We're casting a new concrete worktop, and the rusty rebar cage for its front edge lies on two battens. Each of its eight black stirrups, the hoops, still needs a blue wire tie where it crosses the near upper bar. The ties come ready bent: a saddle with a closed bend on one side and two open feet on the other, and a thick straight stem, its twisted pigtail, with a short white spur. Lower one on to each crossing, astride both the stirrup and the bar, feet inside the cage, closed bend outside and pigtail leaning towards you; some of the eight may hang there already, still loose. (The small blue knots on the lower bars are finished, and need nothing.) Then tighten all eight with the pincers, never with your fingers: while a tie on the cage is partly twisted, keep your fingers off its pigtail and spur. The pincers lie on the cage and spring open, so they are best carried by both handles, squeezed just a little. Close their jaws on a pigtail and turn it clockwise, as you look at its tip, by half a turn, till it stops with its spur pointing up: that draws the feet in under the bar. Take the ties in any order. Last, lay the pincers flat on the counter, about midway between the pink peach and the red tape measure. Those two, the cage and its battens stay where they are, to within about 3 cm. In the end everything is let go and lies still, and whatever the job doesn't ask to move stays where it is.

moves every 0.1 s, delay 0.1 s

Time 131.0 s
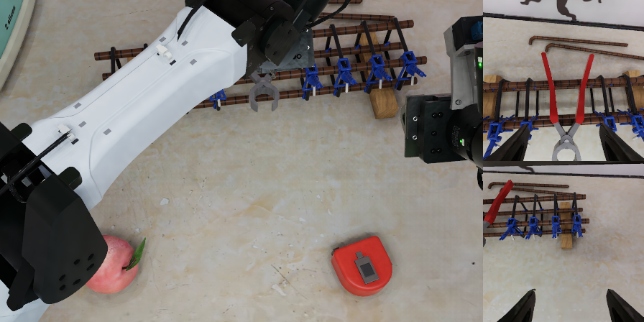C563 R557637339492571570599500511076 L505641368496578562600499509076

L505506495498503502500
L504504497
L502501499
hold
L499498501
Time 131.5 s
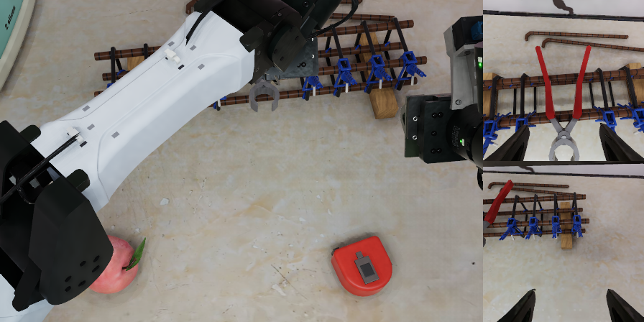C563 R557637339492571570599500511076 L507642366496580560600501506076

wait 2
L499509508
L499518513
L499524517
L498526517
L496520514
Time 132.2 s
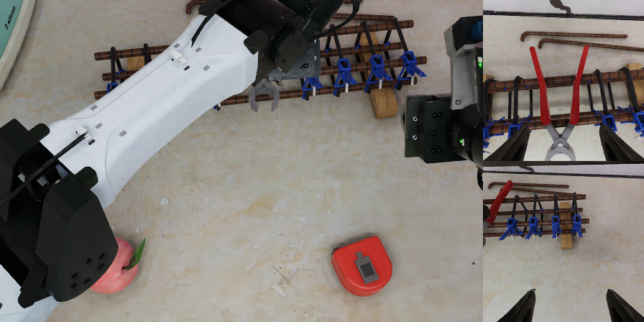C563 R557637339492571570599500511076 L508647369497580560600501505076

L496516511
L498514509
L498515508
L497517508
L496518508
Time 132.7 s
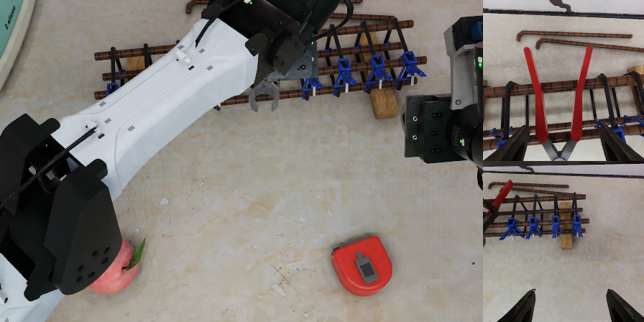C563 R557637339492571570599500511076 L508650371497579561600500504076

L496517508
L496516506
L496515505
L496512504
L496508504
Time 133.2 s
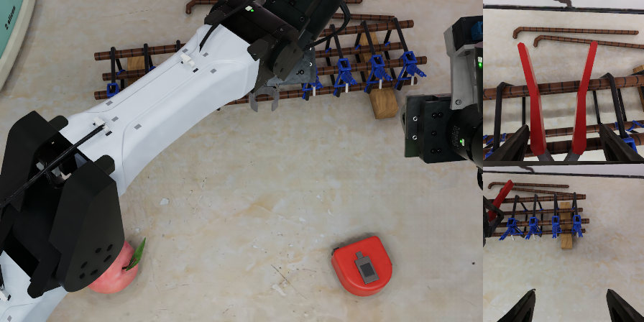C563 R557637339492571570599500511076 L508654372497580561600501504076

L496507504
L496507503
L495507503
L496505503
L497504502
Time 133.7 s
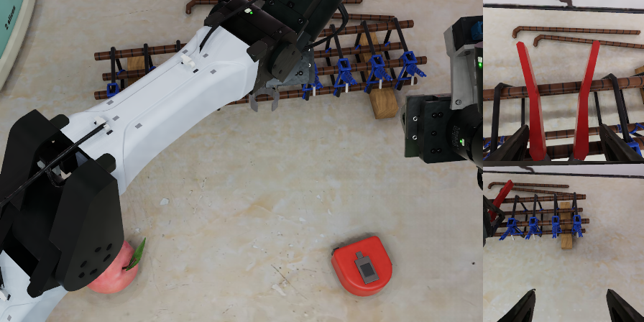C563 R557637339492571570599500511076 L507655373496580561600501505076

L499502501
hold
hold
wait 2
L501499499501500500494
L502499498501500500494
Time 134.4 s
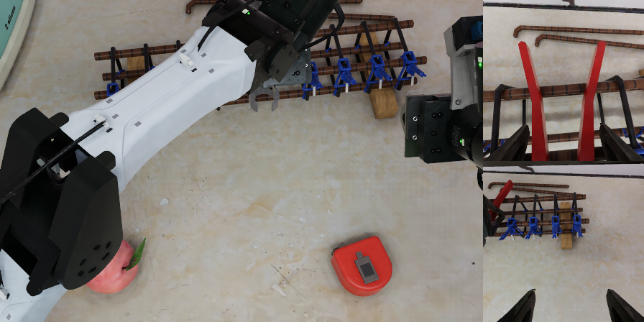C563 R557637339492571570599500511076 L507656373496579561600500505074

L502499498501500500488
L502495499501500500492
L500495499
L500495499
L500495499
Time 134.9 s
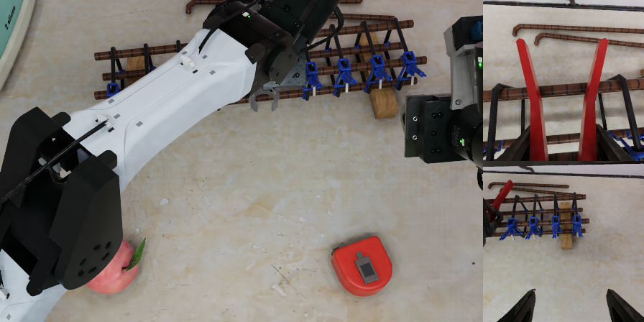C563 R557637339492571570599500511076 L507657373496579561600501506063

L500495499
L500495499501500500483
L500495500501500500483
L500495499500500500490
L500495499
L500496499
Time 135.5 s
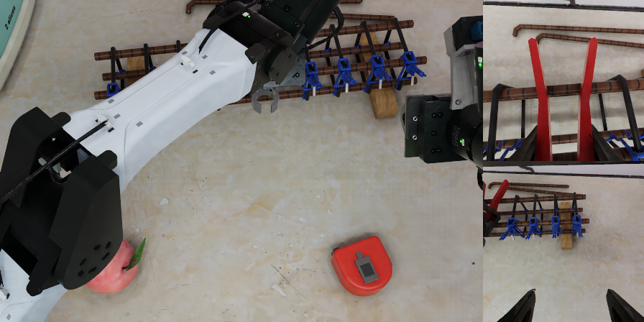C563 R557637339492571570599500511076 L507657373496579561600501506049

L500496499
L500496500500500500506
L500496500
L500490499
L501485499
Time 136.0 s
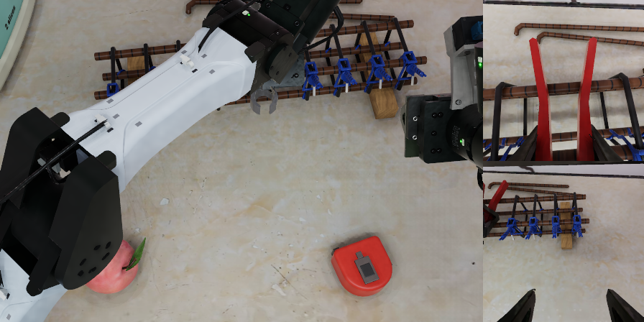C563 R557637339492571570599500511076 L506657373495580560600502506048

R497503498500493500500 L502474491
R493506497500486500500 L504463484503500498500
R493506496500485500500 L504463484503500498500
R492510495500481499500 L502454479504505497500
R490512495499477499500 L499450477504509496500
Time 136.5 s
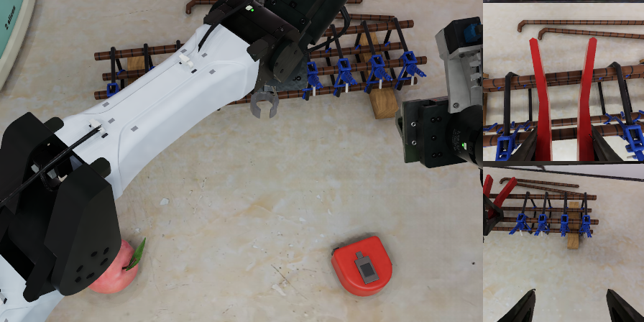C563 R554638338482572568597500526076 L507650366495582558600504502048

R488513494500473499500 L494454473504516497500
R486513493500471499500 L495457473505522496500
R484516492499470499500 L498469471505526495500
R484518491498469499500 L501478471505529495500
R484520490497469499500 L502484471505530494500
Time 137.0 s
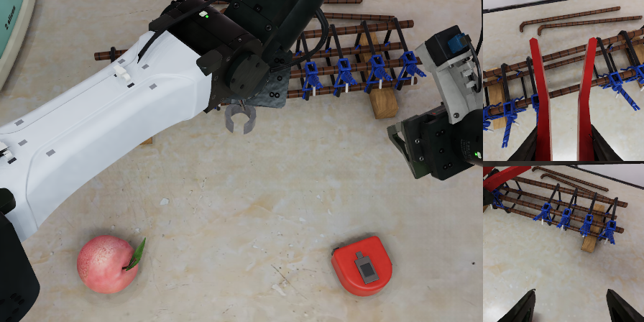C563 R551640336464571561585498552076 L501641352507583555598505480048

R484519489497469500500 L503485470505531494500
R483516489498468500500 L504485470506531493500
R484512489499468500500 L504484471506531492500
R484511489499468501500 L503488474506531492500
R485512487498469501500 L503492476506531492500
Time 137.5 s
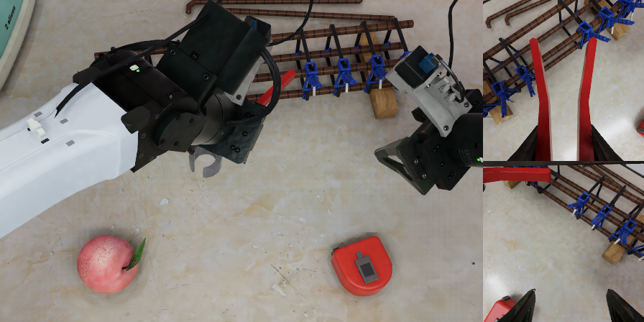C563 R546645334446573542559497581076 L497642334529584546583502444048

R485514486497469501500 L504499479506531493500
R486514484497469501500 L505504480506531493500
R486514484496469501500 L507509483505532493500
R487514482496469502500 L508512485505532492500
R487514481495469502500 L509517489505532492500
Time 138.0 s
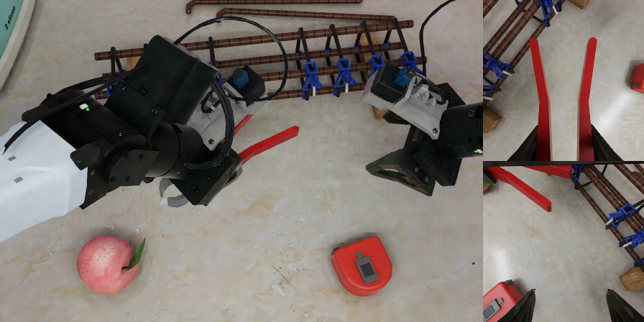C563 R542648333437574523530496595076 L494649326541585533562501421048

R487514479495470502500 L509520491506532491500
R487513479494471502500 L511521493506531491500
R488511478494474503500 L511522495505529491500
R488510478493477503500 L512522496504525492500
R491508479493484503500 L511514497503519493500
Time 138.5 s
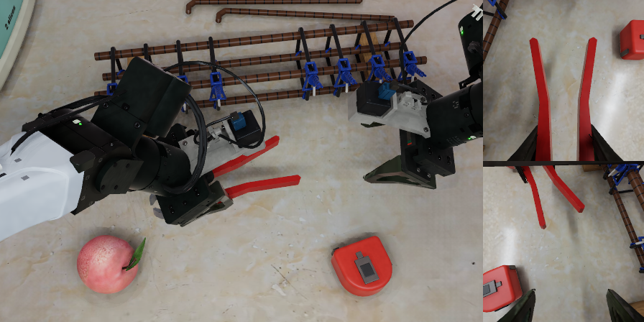C563 R539652332435576503498494600076 L494659322552584519534500406048

R494506481492490503500 L510510497503516493500
R496504483492495503500 L509508498502514492500
R496504486492497503500 L507509498501512493500
R496504488492498504500 L506511497500511494500
R496504488492498504500 L506510496500510494500
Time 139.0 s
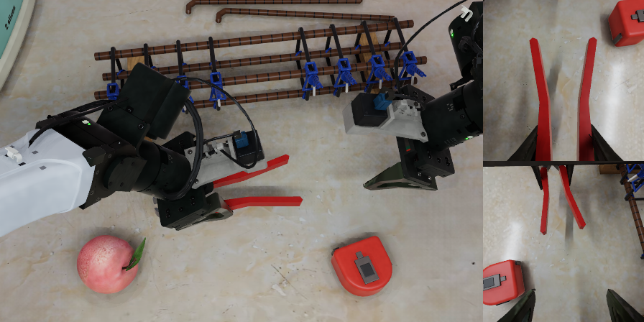C563 R538652330435576498491495599076 L494664321555583512520501402048

R497503490493499503500 L506510496500510494500
R498502493495500502500 L505510496500509494500
R499500496 L504509496500509494500
L505506496499507494500
L505503497499505493500
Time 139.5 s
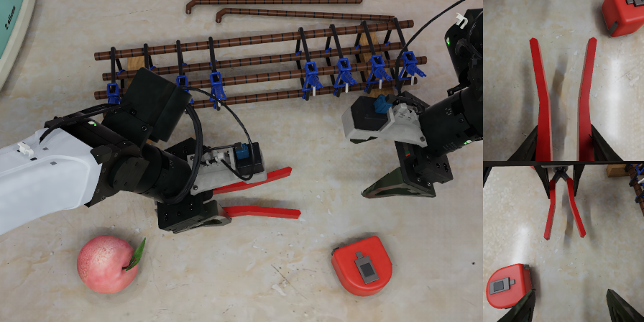C563 R537653327432573493490500599076 L494667320555583508512502401048

L505502497499504493500
L505501498499503494500
L505501498499502494500
L505501498498502495500
L504501498499501496500
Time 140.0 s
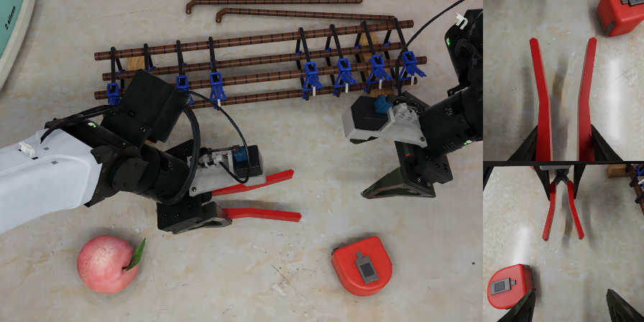C563 R537653327432573493490500599076 L495667320558581507510501401048

L502500499
hold
hold
hold
hold
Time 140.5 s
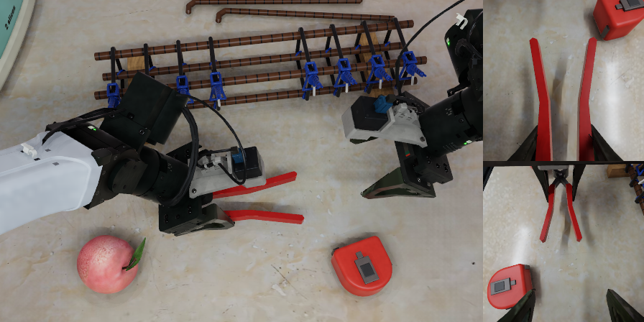C563 R537653327432573493490500599076 L496667320561579506509501400048

hold
L500505500
L500512500
L500518500
L500522501
L500519501
L501513502
L501508502
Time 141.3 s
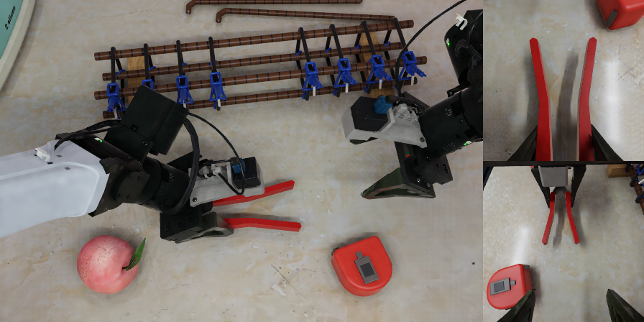C563 R537653327432573493490500599076 L495674319560580505509500400048

L501508502
L500507501
L500506500
L500504500499500501526
L500503500499500501526
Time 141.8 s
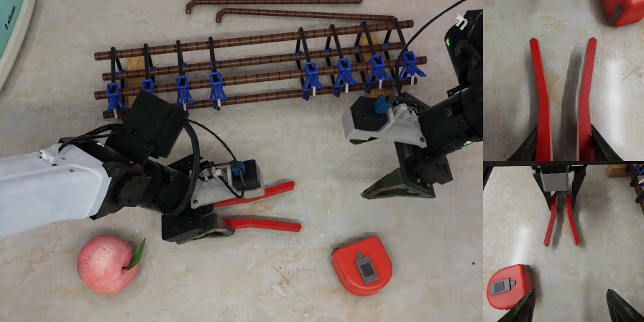C563 R537653327432573493490501600076 L496675319561579506509501400059

L500503500499500501515
L499504500
L499504500
L499503501
hold
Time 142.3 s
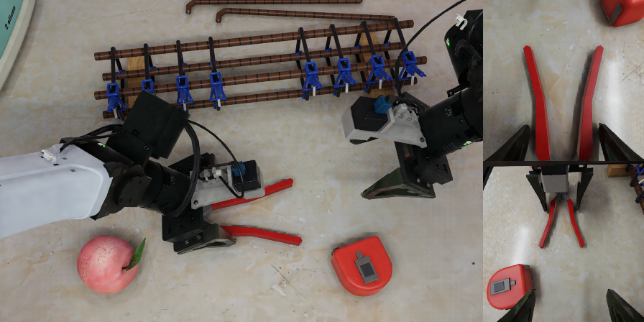C563 R537653327432573493490501600076 L496676319561579505509500400074

hold
L494486502500498501500
L487473502500496501500
L483463502501495500500
L481454510503488499500
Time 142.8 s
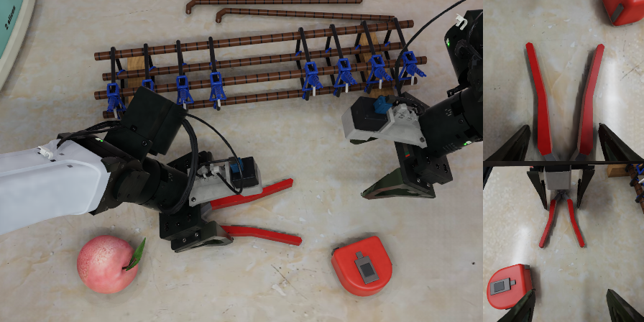C563 R537653327432573493490501600076 L493672320560580506511499401074

L480453515503482498500
L485468512501484500500
R485504498 L484474513500483500500
R471508495 L484475514500481500500
R464509494 L483473514501481500500
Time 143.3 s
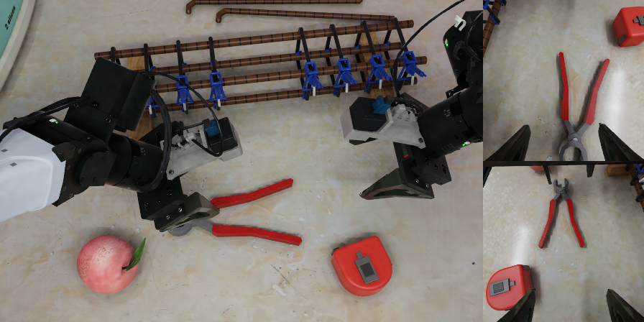C563 R535655326433574492490502599076 L488660325559578518529500404074

R460508496 L482467517503479499500
R460506501503502501500 L483464519504478499500
R463505502504503501500 L483467518503479499500
R460504502504503501500 L482466519503478499500
R459505503504503502500 L480466519503478499500
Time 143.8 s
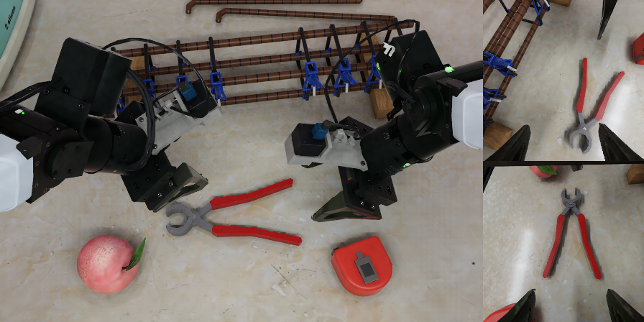C563 R519660321434574489488504599076 L483650331555577532550501413074

R461504504504503502500 L481468517503479499500
R460506503503503502500 L480466518503478499500
R458509503502503501500 L480465518503477499500
R460510502502503501500 L480467517503478499500
R473505504502503501500 L477463518504476499500
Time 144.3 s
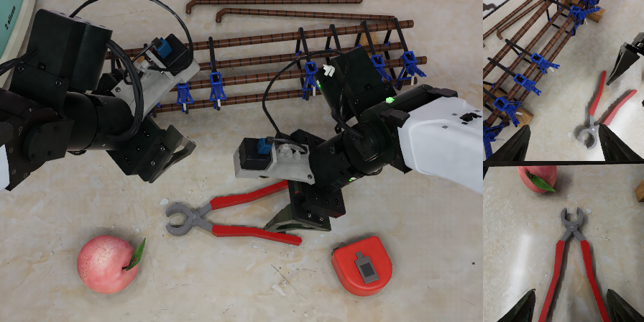C563 R504664319434574489488504599076 L478640338546576545569501427074

R485499508503503502500 L474460520504473499500
R493496510504503502500 L479466516503478499500
R495496508503502502500 L476468518504477499500
R497496507503501502500 L472472519503475499500
R497497506503500502500 L468479523503472499500
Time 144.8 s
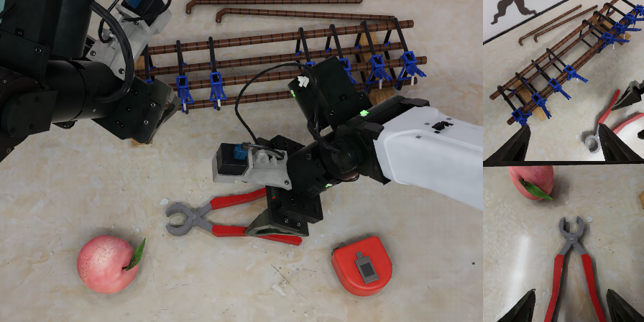C563 R501665319434574491490503599076 L471631344535575556585501447074

R497497505 L468485525504473498500
R498498503 L472495522503476499500
R499498502 L476501520502480500500
R499499501 L481499519504483500500
L484494518505486499500
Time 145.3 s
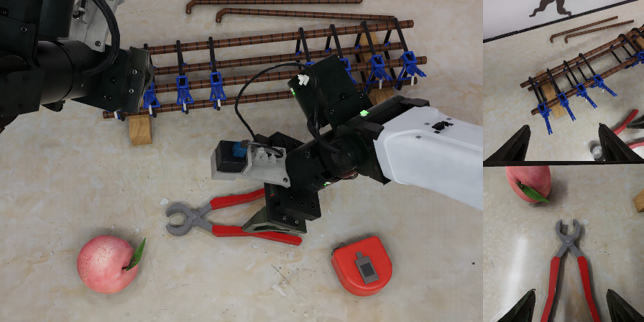C563 R500664320433574493490501600076 L463630351520575563595500469074

L486492517506488499500
L487492516506489499500
L488492515506490500500
L489492515506490500500
L489492515506491500500
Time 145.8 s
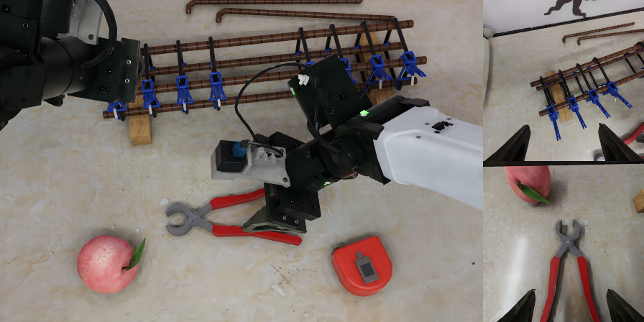C563 R500664320433574493490501600076 L460631354515575565598500478074

L490491513505492500500
L492490511505494500500
L494489509505495500500
L495490507505496501500
L495491507505496501500
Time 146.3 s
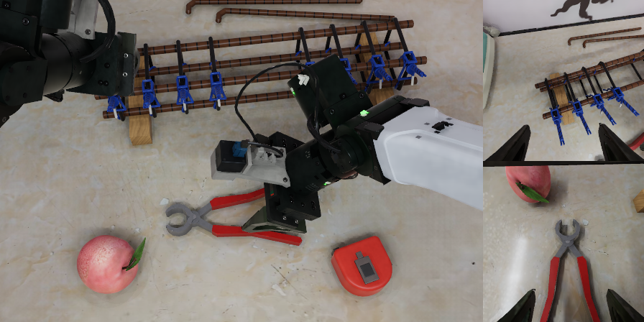C563 R500664320433574493490501600076 L458631356513574566598499482074

L495491507505496501500
L497492506504497500500
L498493504503498500500
L499495503
L500497501
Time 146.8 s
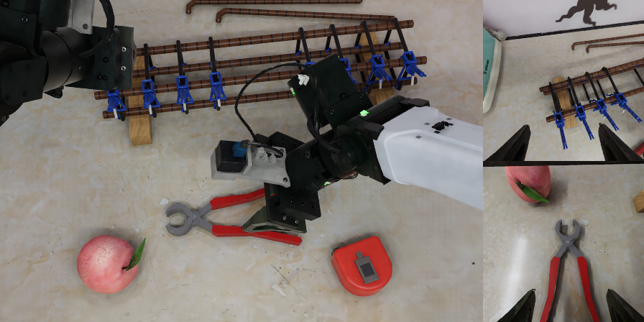C563 R500664320433574493490501600076 L457629357510572569599501485074

hold
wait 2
R498502500
R496504499
R494506499
R493506500
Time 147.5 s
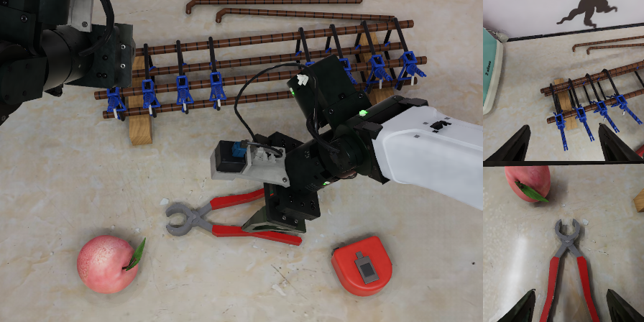C563 R500665321433574493490501600076 L457629358510572569599501485074

R491506499
R491507499
R491507499
R492507499
R492508499
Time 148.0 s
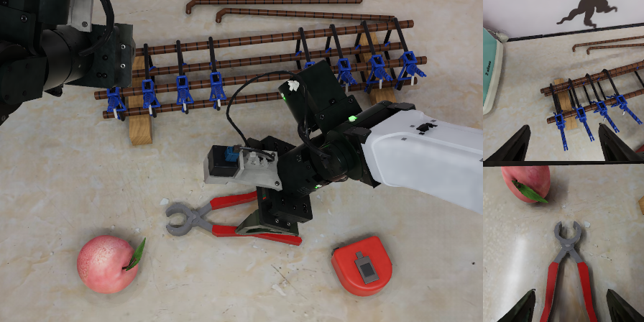C563 R497667320432573492489501599076 L457629358510572569599501485074

R492508499
R492509499
R493510499
R494510499
R495511499
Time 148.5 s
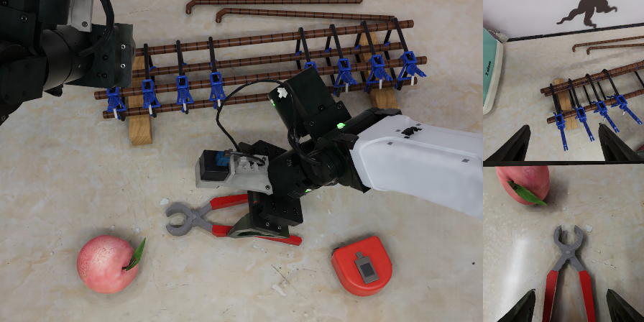C563 R495670320432573492489500599076 L457629358510572569599501485074

R495511499
R495512499
R496513498
R497510498
R499510498
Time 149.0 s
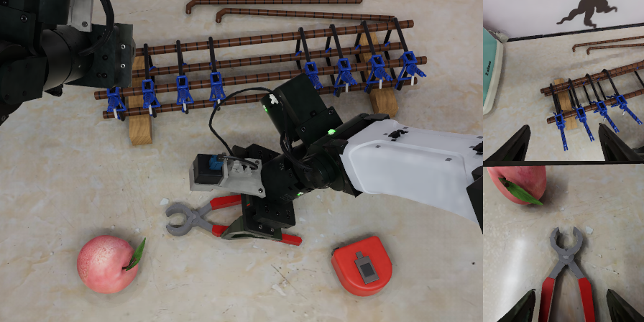C563 R493673320432573492489500599076 L457629358510572569599501485074

R500510497
R500511497
R501512496
R501511496
R502511495
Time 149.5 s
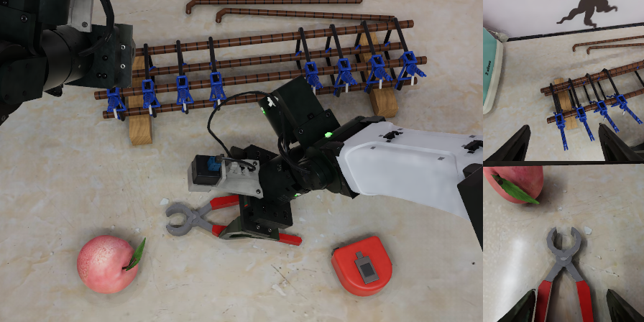C563 R492674321431572493489499599076 L457629358510572569599501485074

R502511495
R502511495
R502511495
R502510495
R502509495
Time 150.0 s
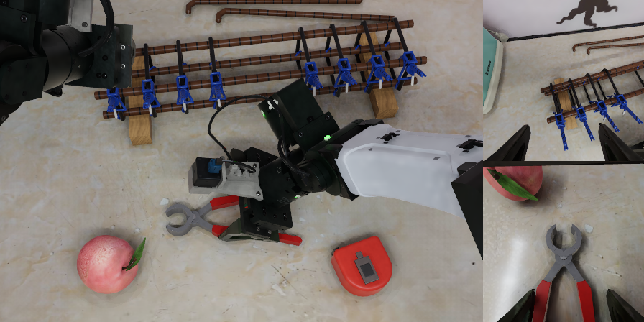C563 R492675321431572493489499599076 L457629358510572569599501485074

R502508495
R502508495
R502508495498501498500
R501506496
R502506497
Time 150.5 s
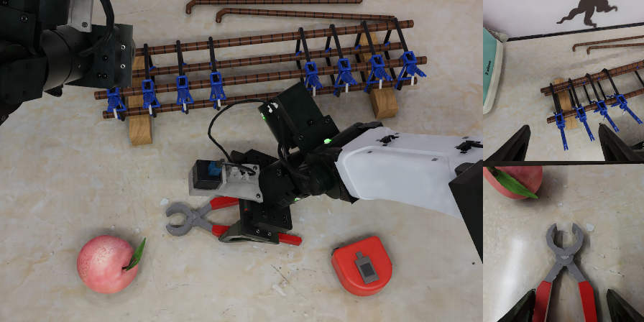C563 R492676321431572494490499599076 L457629358510572569599501485074

R502505497
R502505497
R503505497
R503505497
R500500500500500500500
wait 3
R501500498
R502500495
R502500495500500500486
R503500495500500499486
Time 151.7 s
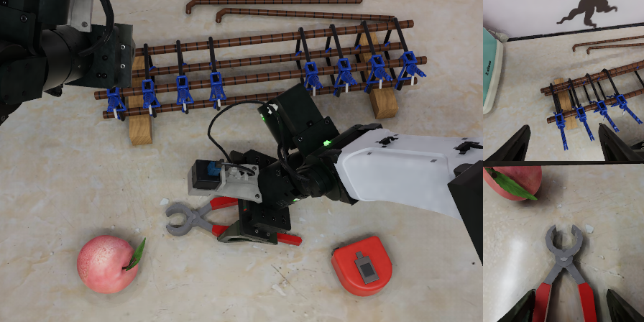C563 R492676321430571494490499599070 L457629357510572569599501485074

R503500496500500498492
R504501496
R504500496
R504500496
R504501496499500498483
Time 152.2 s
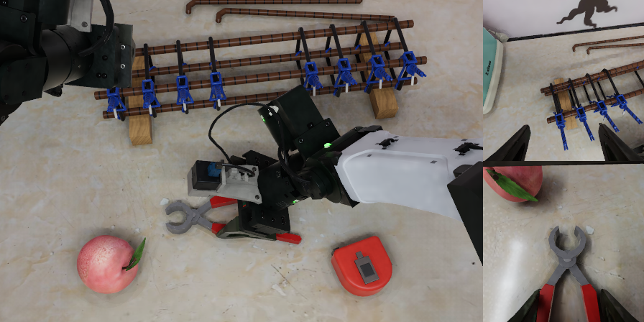C563 R491676321430571494490498599063 L457629357510572569599501485074

R504500496499500498483
R504500496499500498490
R505501495499500498495
R504500495499500498495
R504500496
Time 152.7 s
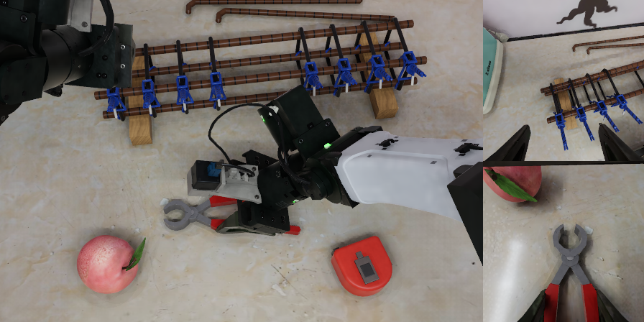C563 R491676321430571495490498599050 L457629357510572569599501485074

R503500497499500498506
R503500497
R504495498
R505490499
R512476501
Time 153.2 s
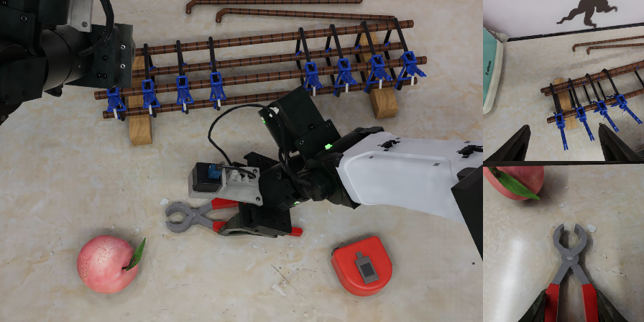C563 R493676319432573494490500600049 L457629357510572569599501485074

R516462504
R517442508507501500500
R513424516514503500500
R502431521516502503500
R497423525519503502500
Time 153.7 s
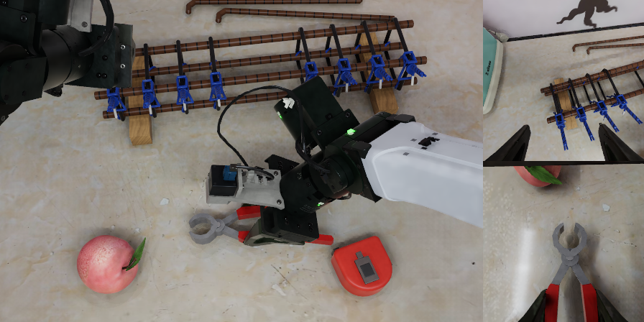C563 R502664315441581493493503600049 L457629357510572569599501485074

R498422525521505498500
R501413523523507495500
R496425521520505499500
R498422520520506499500
R507427521520508496500
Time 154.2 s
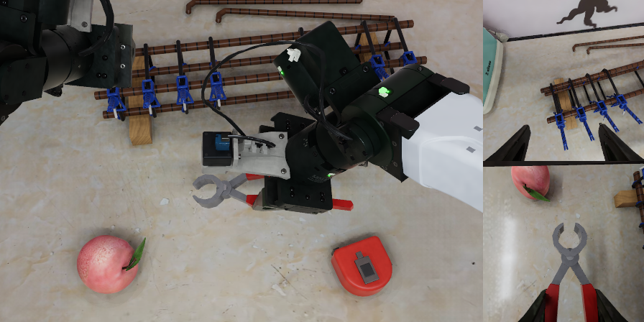C563 R505643318452587510496487599049 L457629357510572569599501485074

R513420522523509493500
R508430520521507498500
R515440521521507499500
R523453522520507499500
R525456525520507498500
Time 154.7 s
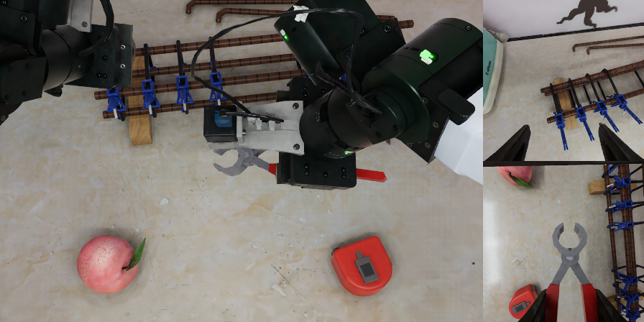C563 R513630319469592525500474596049 L457629357510572569599501485074

R529457529522506500500
R533459532523506500500
R537463534524505500500
R523468529520503502500
R522471530520502501500
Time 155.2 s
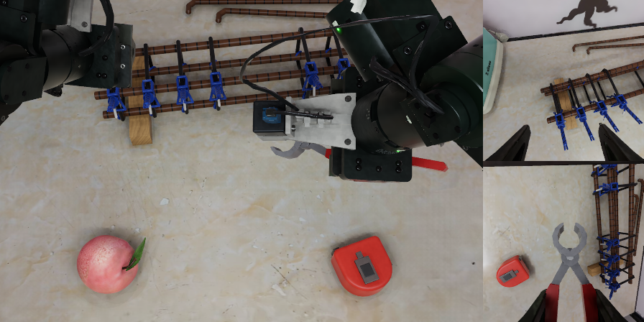C563 R529626323483591537502462593049 L457629357510572569599501485074

R523471532522502501500
R532471534523503500500
R523467533523503502500
R521464535524502502500
R523465536525502501500
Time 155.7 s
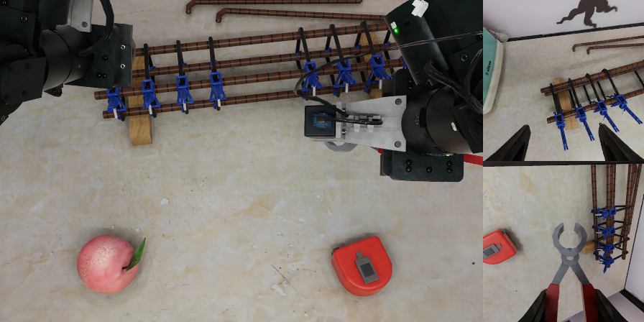C563 R542626325493589545501455589049 L457629357510572569599501485074

R531467537526503500500
R524466535524503501500
R523464536525502500500
R525463538527502499500
R534465539528503497500
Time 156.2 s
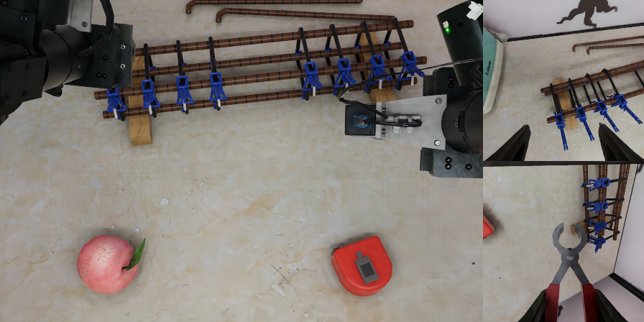C563 R555628329501585552500448585049 L457629357510572569599501485074

R526463536526502499500
R523468537528502498500
R523475538529502496500
R528482537530503494500
R527483539531504494500
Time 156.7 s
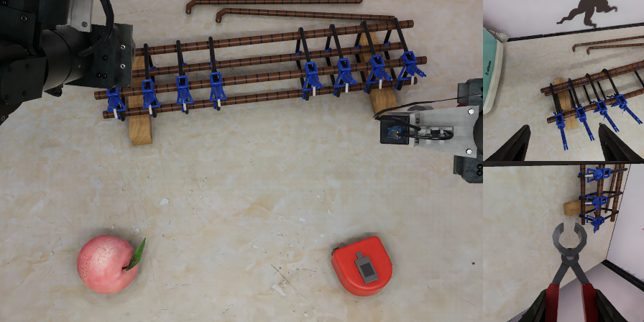C563 R568635331512580559497441581049 L457629357510572569599501485074

R519479540533504495500
R512475540533503496500
R509469540532503498500
R508463539531503499500
R507458538529503500500
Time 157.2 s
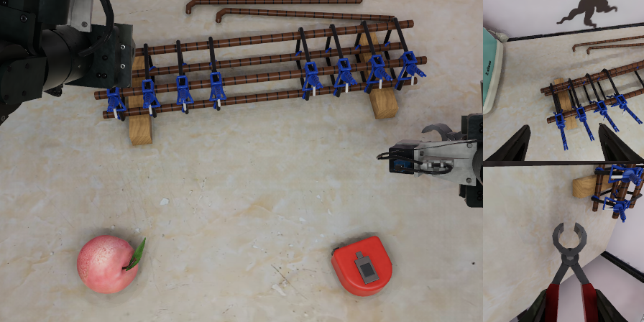C563 R574646333521572566492434575049 L457629357510572569599501485074

R505458537526502501500
R503459537524502502500
R501462536522501503500
R501466535521501503500
R501467534520501503500
